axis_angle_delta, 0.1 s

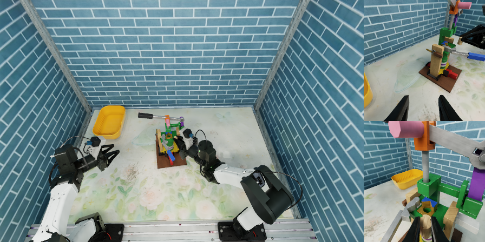R 353 -29 205, 70 71 -10, 71 -71 -2, 16. L 288 246 225, 68 -68 -27, -70 -71 1, 40. Camera -126 -45 914, 64 -1 -77, -2 -100 0

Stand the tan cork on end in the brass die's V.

right position: 0.9 0.8 -0.2; rotation: -0.29 -0.85 0.44 1.1; gripper: 1.4
left position: 0.0 0.0 0.0; gripper: 4.1
